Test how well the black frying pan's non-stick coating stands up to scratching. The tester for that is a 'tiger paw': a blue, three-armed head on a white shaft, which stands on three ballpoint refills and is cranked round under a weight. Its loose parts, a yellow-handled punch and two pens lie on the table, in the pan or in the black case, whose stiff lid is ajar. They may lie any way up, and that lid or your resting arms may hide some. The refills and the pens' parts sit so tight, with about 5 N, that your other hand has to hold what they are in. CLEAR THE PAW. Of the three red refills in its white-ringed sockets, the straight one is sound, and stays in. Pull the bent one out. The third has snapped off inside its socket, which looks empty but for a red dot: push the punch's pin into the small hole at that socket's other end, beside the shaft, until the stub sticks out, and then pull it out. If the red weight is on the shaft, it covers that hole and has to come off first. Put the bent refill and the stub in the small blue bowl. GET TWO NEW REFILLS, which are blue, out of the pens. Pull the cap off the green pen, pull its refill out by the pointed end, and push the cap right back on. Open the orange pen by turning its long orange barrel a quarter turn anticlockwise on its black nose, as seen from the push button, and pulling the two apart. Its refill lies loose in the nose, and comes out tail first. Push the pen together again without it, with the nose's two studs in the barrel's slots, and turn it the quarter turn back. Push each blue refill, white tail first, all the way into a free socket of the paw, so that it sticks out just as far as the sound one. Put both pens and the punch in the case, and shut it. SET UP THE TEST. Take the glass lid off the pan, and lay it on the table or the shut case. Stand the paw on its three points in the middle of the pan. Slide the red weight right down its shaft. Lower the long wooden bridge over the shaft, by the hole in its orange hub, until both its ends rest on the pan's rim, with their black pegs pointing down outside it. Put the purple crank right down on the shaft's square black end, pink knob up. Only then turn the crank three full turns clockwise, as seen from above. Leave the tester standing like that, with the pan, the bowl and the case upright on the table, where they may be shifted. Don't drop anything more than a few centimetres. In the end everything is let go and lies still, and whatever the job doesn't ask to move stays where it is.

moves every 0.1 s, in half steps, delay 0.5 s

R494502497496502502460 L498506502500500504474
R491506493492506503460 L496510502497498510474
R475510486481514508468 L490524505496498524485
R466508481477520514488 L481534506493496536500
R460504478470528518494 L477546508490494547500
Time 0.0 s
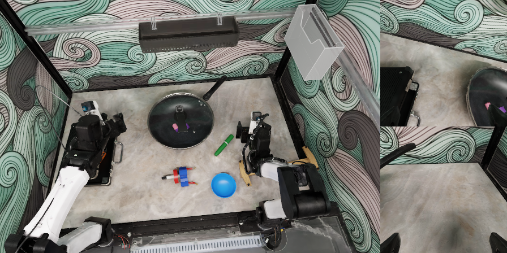C559 R561714381506534594600496495093 L420679367495546589595475518092

R464512473464534519500 L473544508492494551500
R469524465458538518500 L471538506491494555500
R472532457454542518500 L468532503491494557500
R474538454452542516500 L470528501491494557500
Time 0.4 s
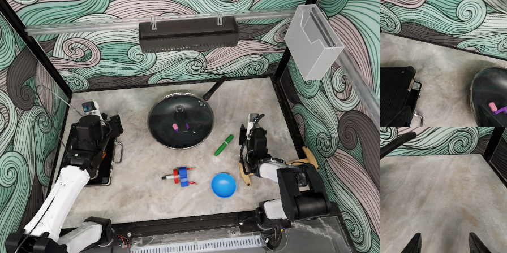C559 R555717379506544590600499493043 L419684367490548587597485520067

R474544452451542514500 L468528499491494557500
R474544448451542514500 L468528497489494557500
R475540446451540512500 L468526495487494557500
R473536445453540512500 L470522493487494557500
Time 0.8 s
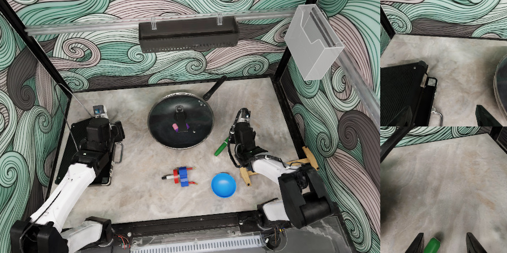C559 R547717376511557581598506483043 L416691367479551584598507520067

R471534445453540512500 L471522489485494557500
R467534441453538514500 L471520485485494557500
R463532441450536516500 L471518483483492555500
R463530441453534514500 L471516483483492555500
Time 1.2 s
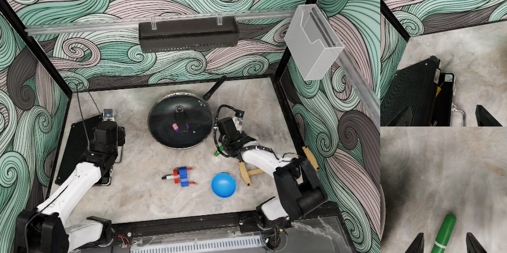C559 R539722372516575564594509466043 L413698366466549580592534519067

R467526443455530512500 L473512484484492551500
R478520450463524509500 L477508486488494541500
R488514457471518506500 L479504484487492539500
R491508465478514502500 L481504482487492539500
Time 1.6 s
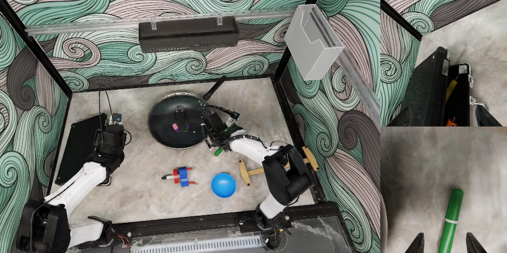C559 R532726367518588544586508449043 L410703364453546575580558514067

R492506471482510500500 L483506483487494535500
R496504478486506499500 L484506481487494533500
R500502482490504497500 L483504483489494531500
R501500486492502495500 L485502485489494531500
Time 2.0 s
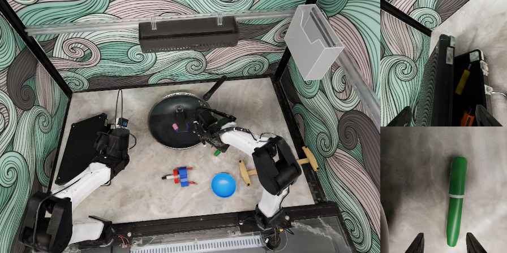C559 R527730362515595527578505437043 L408706362442541571565576509067

R503500488492500495500 L487502487490494527500
R501500490494500496500 L489500487492494523500
R503500490494500496500 L489500487494494522500
R503500492 L491500489495494516500
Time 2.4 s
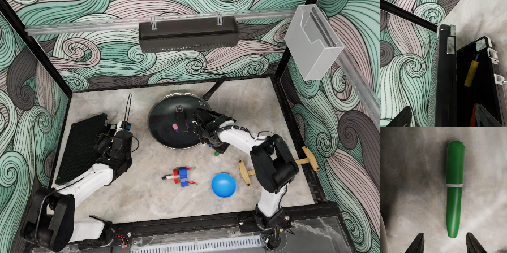C559 R526730361514596522576504435043 L406708359436537567553585504067

R502500496 L493500491497494512500
L494496496499496508500
L496496496499496506500
L496498498499496506500
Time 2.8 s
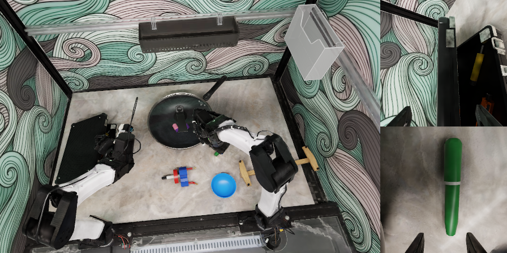C559 R526730360516597520576502435043 L405709358433534566546589501067

L496498496499496506500
L496498498
hold
hold
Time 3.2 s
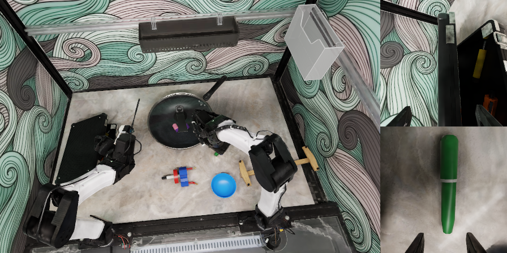C559 R526730359517597519576500435043 L405709357431533565543590500067

hold
hold
hold
L497506508
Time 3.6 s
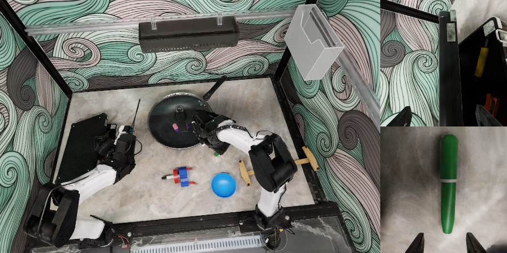C559 R526730359517597519576500435043 L404709357430531564541591500067

L493510513
L481520529
L475524536
L477522536
L483516535
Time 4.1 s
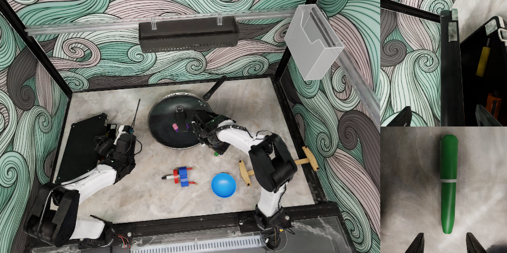C559 R526730359517597519576500435043 L404709357429531564541591501067

L487508533504506496500
L485506531504506496500
L488506527504506496500
L492502525504506496500
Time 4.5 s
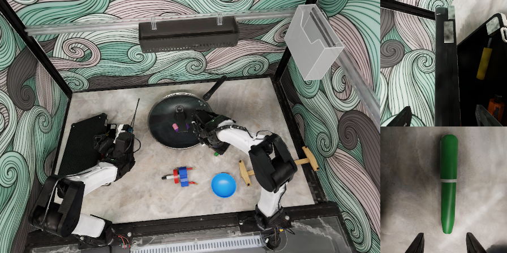C559 R526730359517597519576500435043 L400713361427531561539592500067

L494502524502506496500
L494502522502506496500
L492502523502504496500
L494500524504504496500
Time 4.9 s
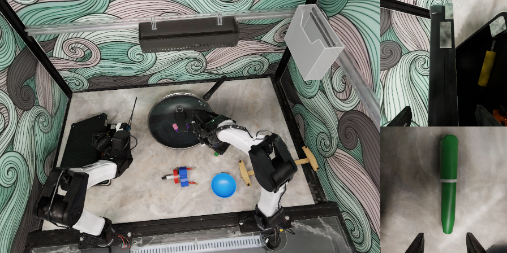C559 R526730359516597519576500435043 L397714364427530562539592500067

L496498522504504494500
L500492520504506494500
L502490518504506494500
L504490518504506494500
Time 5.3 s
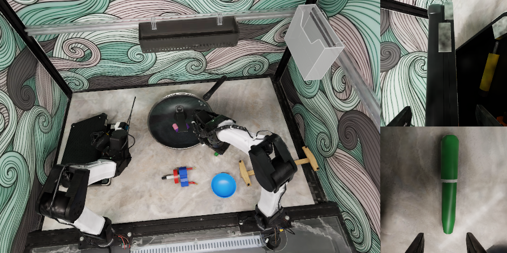C559 R526730359516597519576500435043 L396715365427530562538592500067

L505490516506504495500
L503488516506504495500
L503490514506504497500
L501492510
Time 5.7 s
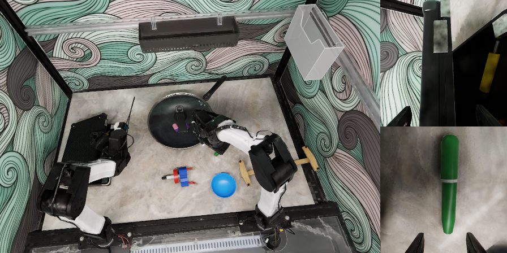C559 R526730359516597519576500435043 L395717366427531562538592499067

L501496506
hold
hold
hold
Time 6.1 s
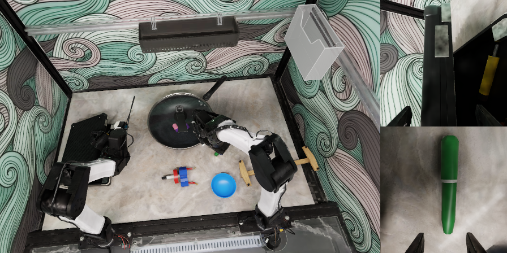C559 R526730359517597519576500435043 L395716367429531563540592500067

hold
L500500498498498500460
L500500498498498500460
L500502498498498500460
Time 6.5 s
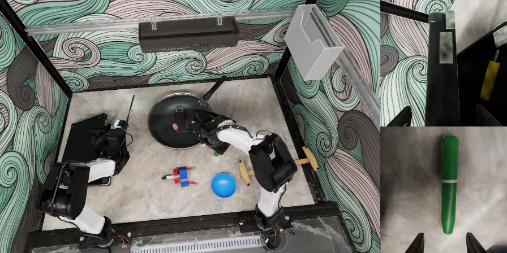C559 R526730359517597519576500435043 L395715368430531564540591501067

L498504496498498500472
L498504496498498500473
L498504496498498500473
L498504496
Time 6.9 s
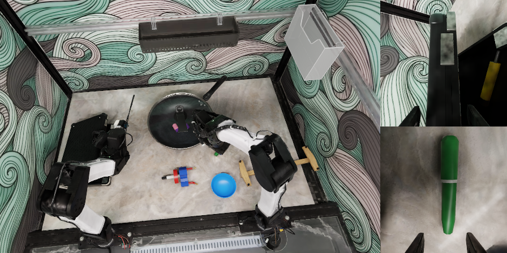C559 R526730359517597519576500435043 L396715368430530564540591501028

L498504496
L498504496
L498502496
L498502496
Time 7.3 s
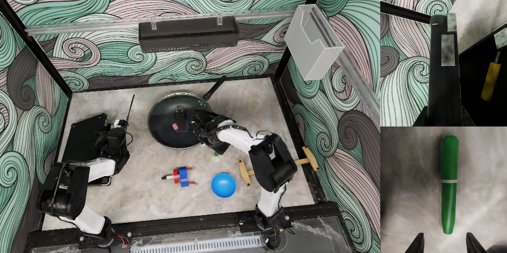C559 R526730359517597519576500435043 L396715368430531564540592500028

L498502496
L498502496
L498502496
L498498496500500496490
L496492496501500492490
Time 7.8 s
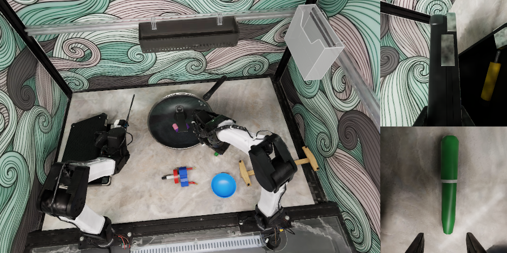C559 R526730359517597519576500435043 L396715368430531564540592500028

L492478497502500482490
L488466499502500472490
L484456503503502464490
L482452502504502458490
L482450504504502456490
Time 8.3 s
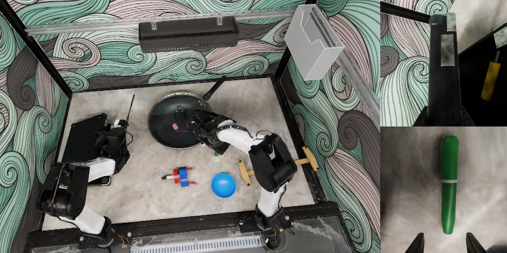C559 R526730359517597519576500435043 L395715368430532563541591499028

L484450505506502456490
L484452505506504456490
L485454507506506454490
L485454507506506454490
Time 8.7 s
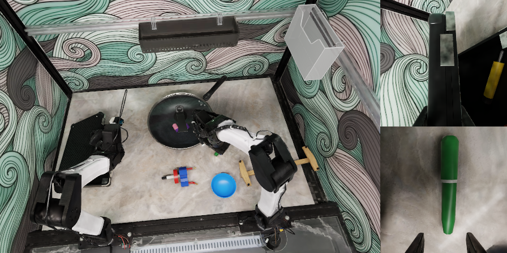C559 R526730359517597519576500435043 L392709368435543562554584499028

L487456509508506453490
L487458507508508453490
L487460509508508453490
L487462509508508451490
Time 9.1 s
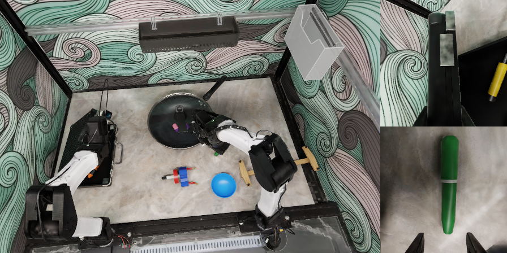C559 R526730359517597519576500435043 L387703368443555560569572500028

L489464509508508451490
L489468513508510453490
L490470517510512453490
L490474519510514453490
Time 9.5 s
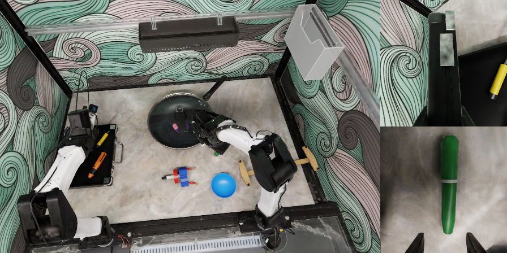C559 R526730359517597519576500435043 L380698367453565559582558501028

L492478521510514451490
L494482522510514451490
L500484522510514455490
L510488523509516461490
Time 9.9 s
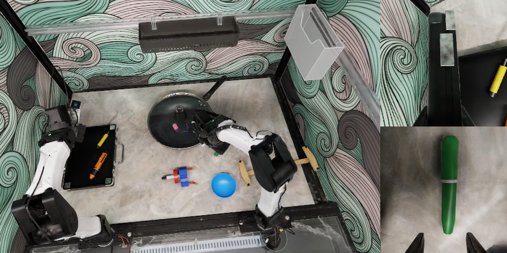C559 R526730359517597519576500435043 L374695366463572558590543503028

L516492523511516465490
L518494522511516467490
L520494522511516467490
L520496524511518465490
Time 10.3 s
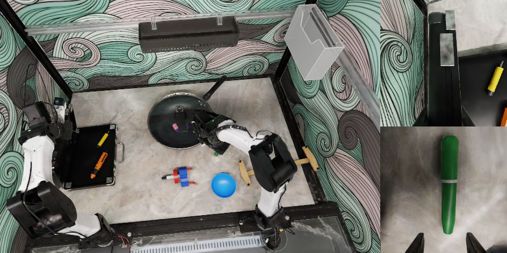C559 R526730359517597519576500435043 L367693366476577559596526505028

L524496524511518467490
L528496524511518469490
L532498523510518475533
L534498521510516479533
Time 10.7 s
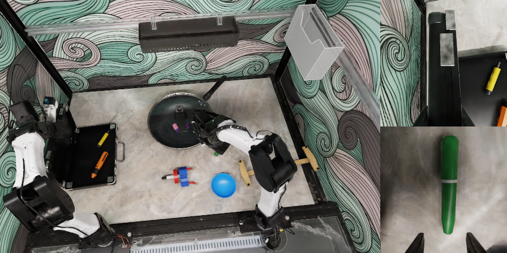C559 R526730359517597519576500435043 L363692366483579559598516507028

L536498521510518481528
L522494520509516491500
L516492521508516497500
L510490521510514501500
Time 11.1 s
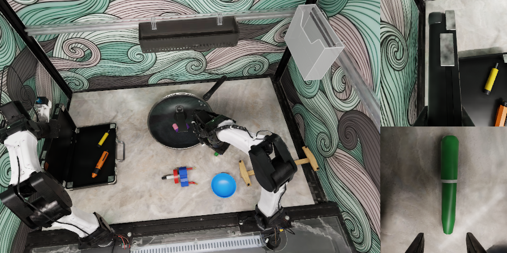C559 R526730359517597519576500435043 L361692366488580559599509508032

L508490519508514501500
L509490515508512501500
L509490515508510501500
L507490511506508501500
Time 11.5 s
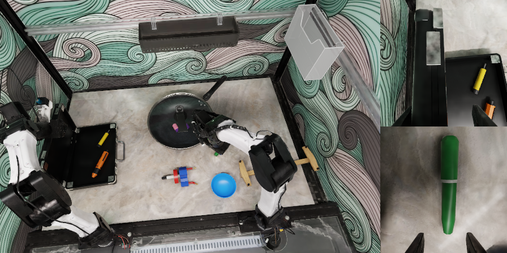C559 R526730359517597519576500435043 L365693366496580560600500506060

L505492508506506501500
L503494506
L502496504
L502496502
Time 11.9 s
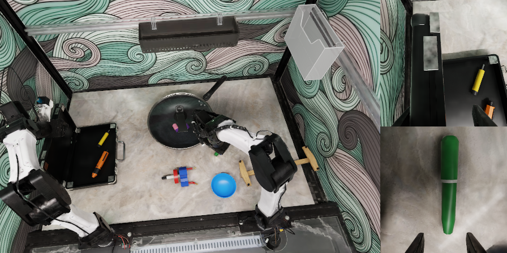C559 R526730359517597519576500435043 L365693367498579561600500503060

hold
hold
hold
R506512503 L501490492
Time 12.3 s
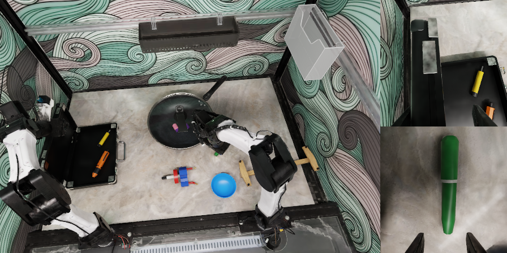C559 R526730359517597519576500435043 L365692368500578563600500500060

R512524505500502502500 L499482486
R515540507 L500468474
R520552506 L501460464
R522554506 L500456456
R518546506498502502500 L502458454
R512532503 L500466458496496502500
R508528503 L497478462494494501500
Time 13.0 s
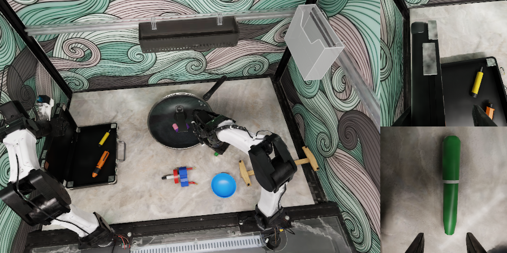C559 R526732360516597521576502435043 L366691369500577564600500499060

R508526499 L495486463492494501500
R510530497 L495488463492494503500
R512532495 L493486463494492503500
R512530495 L493484463494492503500
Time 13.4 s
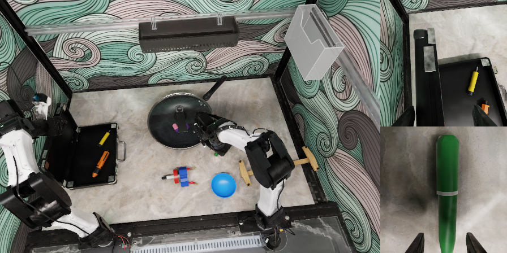C559 R528738361517597519575500434043 L367685366502576565600499497060

R510526495 L493486467494492503500
R508522495 L491488469494492503500
R508518495 L490492473496492504500
R511516493 L488494473496492504500
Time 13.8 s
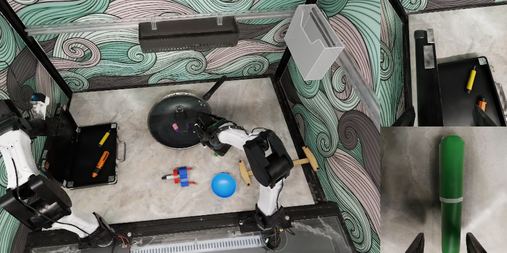C559 R528741362516597520575501434043 L367684365503576565600499497060

R511516491 L488494475496492504500
R511514489494500499500 L488494475494492505500
R511514489494500499500 L490496477494494505500
R511514489494500499500 L491500483494494503500
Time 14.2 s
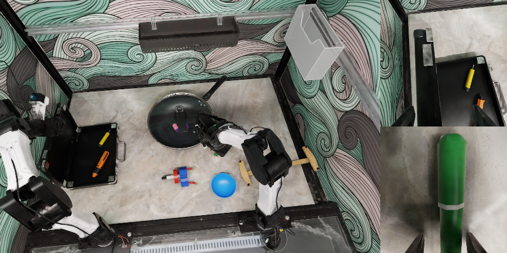C559 R528742362516597520575502434043 L368683364503576565600498497060

R509512489 L491502489496496504500
R505510490 L492504495
R505510490 L496502500
R505510490
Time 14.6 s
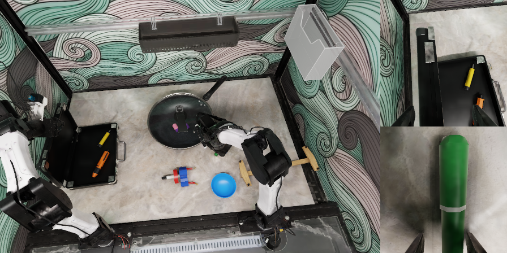C559 R529743363516597520575502434043 L367682362502576564600499498060

R507510491
R507510491
R505510490496500500460
R505510490496500500460
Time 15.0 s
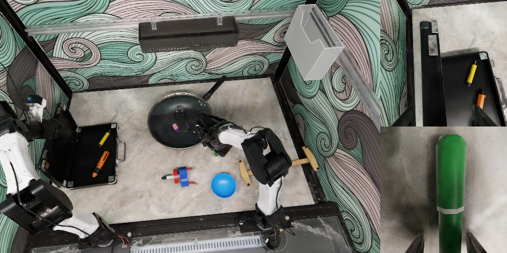C559 R529743362516597520575501434043 L366682361500578563600500500060

R503510494496500502480
R503508492496500502482
R505510490494500501482
R505510490494500501482
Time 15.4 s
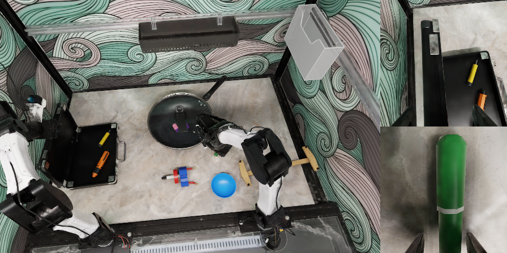C559 R529743362517597520575501434020 L366682361500578563600500500060

R505510490
R505510490
R505510490
R505510490
R505508490
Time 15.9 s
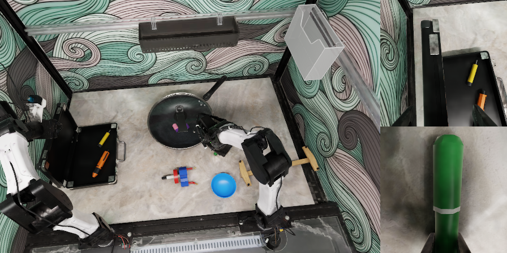C559 R529743362516597520575501434019 L366682361500578563600500500060

R505510490
R505510490
R505510490
R505498490
R505486490
R503458488498498500490
R499428488500494500490
R499428490
R489406493510484501490 L514494497498504498486
R483396488514474499490 L527486494498510498486
R485412487512474499490 L525486494498510498492
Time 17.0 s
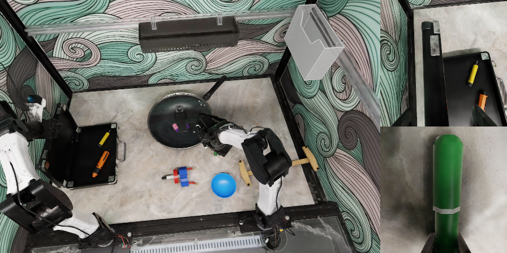C559 R529743362516597520576500435019 L366682361499578563600501500060

R485416489514472497490 L545470488496518498500
R489422491517470493490 L565456486494524497500
R489424489517468493490 L580450483494530497500
R487424487521466494490 L590454476492532497500
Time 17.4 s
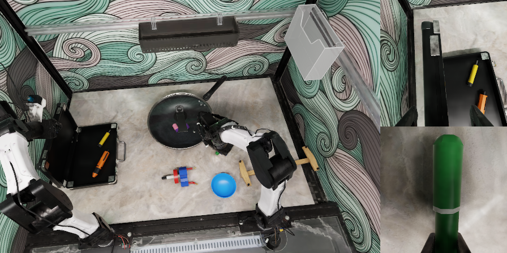C559 R530735360516597520579499438019 L366682361500578563600501499047

R489430485521466492490 L593466470488534495500
R493438483519466492490 L593472468486534495500
R494450481519466490490 L595480466486536495500
R494456481519466490490 L597488464484538495500
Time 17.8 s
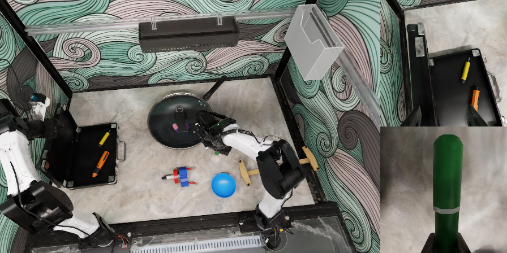C559 R527725357513595527588502452019 L375676360507579561599501487047

R493460483519466492490 L593492466487536493500
R489462487521466494490 L593498466487536493500
R487464491522466496490 L593504466486534495500
R485466493524466496490 L589508468488534495500
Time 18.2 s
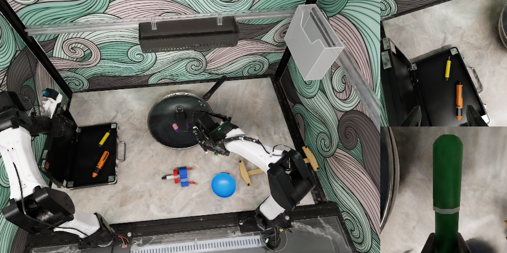C559 R525719353511593535595501468019 L389672357518581556595499470047

R483468492524466498490 L589514466488534495500
R480468494524466498490 L587522465484534495500
R478468494524466498490 L587528465484534495500
R478468494526466498490 L587528467482534494500
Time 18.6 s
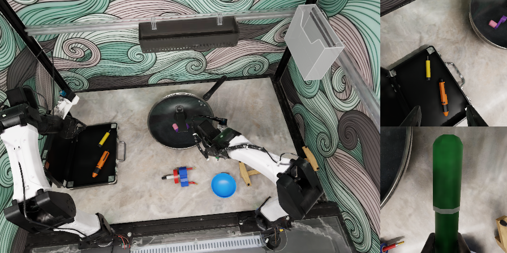C559 R524717349508592539598498483019 L401672354528583548589496454047

R478466494526466500490 L587528465482534494500
R478466496524468500490 L583522467484532495500
R476462496526466500490 L585522467482532494500
R474462494526464500490 L585522465482532494500
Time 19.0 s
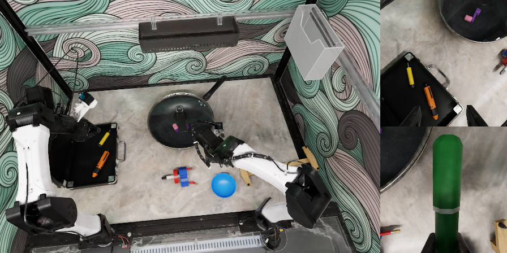C559 R522716345503589546600496502019 L416673351537585538577494437047

R477462492524466502490 L583522467482532494500
R476458494524466502490 L583524469480532494500
R474458494524466502490 L583528471478534496500
R475460492524466502490 L581528473476532496500
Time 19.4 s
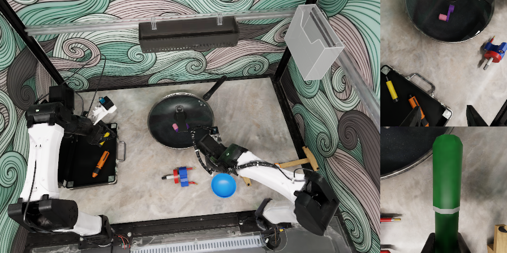C559 R521715343498586551598493517019 L428675348543585529566492425047

R475460490524466502490 L582526475478532498500
R475460490524466502490 L582522475482532496500
R473460490524466504490 L580520475484532497500
R473464490524466504490 L578530475482532498500
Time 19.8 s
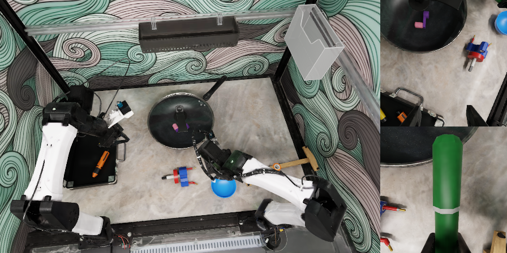C559 R519714340490583555594489534019 L442676344549585518551489415047

R473470488522466504490 L578536479482532498500
R471472487522466504490 L580542477482532498500
R469476487522466506490 L578548479484530499500
R467480485519466508490 L576550482486530497500
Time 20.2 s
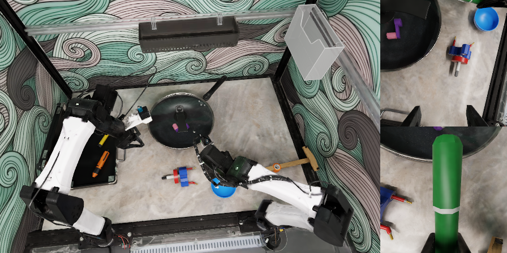C559 R517712336483580557586484548019 L455680341552586504534483408047

R465484485519464508490 L576556484486530497500
R467480489517472512490 L555546489488522499500
R463484489517470512490 L555550489488520499500
R461490487517468512490 L555554487488522499500
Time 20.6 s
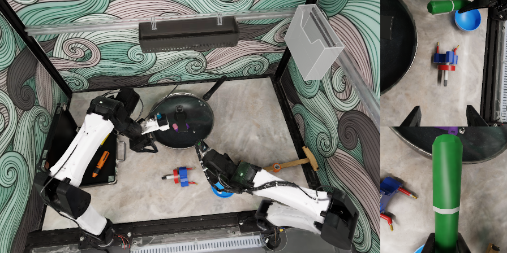C559 R516712333477577559576477560019 L468685337551585490518478404047

R461496485517466512490 L562562483486524499500
R465486489515472513490 L547552486486518499500
R461490489517470513490 L535542489488514499500
R457492486519468516490 L527530490490510499500
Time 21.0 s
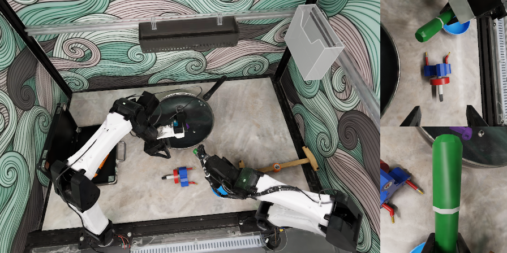C559 R514715330470575559565471570019 L478693335550584480503475403047

R459500484517468513490 L523530490490510501500
R461494489517472513490 L517528491490508503500
R458482492517474517490 L511520493490506503500
R460472497514480519490 L511518491490502501500
